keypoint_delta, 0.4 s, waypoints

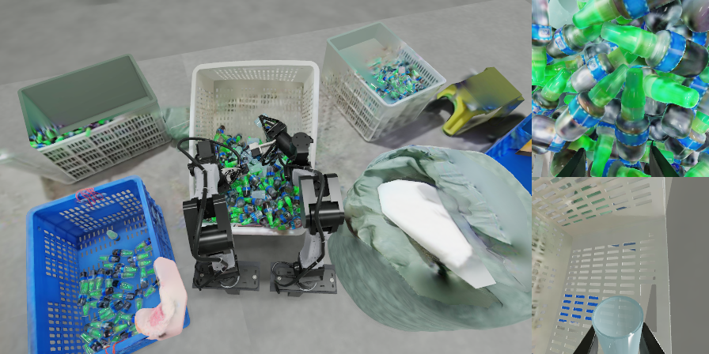R 3 737 650, -67 -14 73, -10 -96 -27, 29. L -142 915 494, 14 95 29, 38 22 -90, 47. Camera 1304, 2 87 50, 100 -2 0

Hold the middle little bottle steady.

R500500500497472492503528508 L499532498500498488502508481
